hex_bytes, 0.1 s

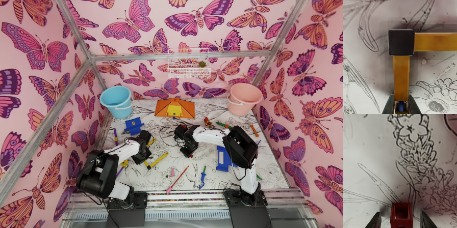R 90 857 371, -1 100 0, 68 1 73, 42. L -192 854 335, -9 99 11, 77 0 64, 14. Camera 872, -1 78 63, 100 2 0

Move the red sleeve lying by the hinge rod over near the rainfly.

800800800800800800922800800800800800800FFF
